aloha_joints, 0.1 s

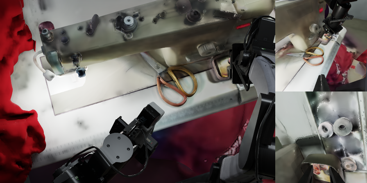R joints -31 91 47 -25 -2 77, 287 -408 25, 32 -15 -94, -90 27 -35, 30. L joints -67 79 40 15 -6 -3, 182 -127 163, 44 -79 -42, -87 -49 0, 0. Camera 19 -36 989, 27 -9 -96, -30 -95 0
[-1.174, 1.379, 0.695, 0.256, -0.096, -0.057, 0.00, -0.535, 1.596, 0.828, -0.439, -0.027, 1.340, 0.32]

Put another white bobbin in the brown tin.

[-1.174, 1.379, 0.695, 0.256, -0.096, -0.057, 0.00, -0.533, 1.591, 0.833, -0.453, -0.021, 1.351, 0.38]
